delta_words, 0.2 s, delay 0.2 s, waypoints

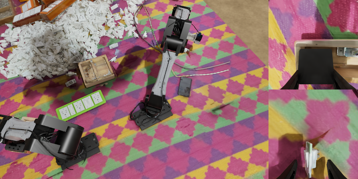R 302 837 668, 38 91 -19, -41 -2 -91, 54. L -497 803 112, -35 93 -9, 9 13 99, 57. Camera 864, 0 91 42, 100 -1 0

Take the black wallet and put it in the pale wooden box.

R right 10 down 10 near 2 tipaway 1 close 1 L down 12 tipaway 0 close 15
